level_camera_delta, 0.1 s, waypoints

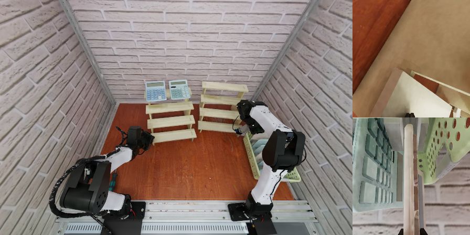R 503 640 418, 76 65 -6, 8 0 100, 12. L -140 724 421, 41 63 66, 36 -77 52, 0. Camera 799, 1 78 63, 100 -1 0

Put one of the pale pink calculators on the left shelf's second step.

R490410492516498501488 L494524483490497502500
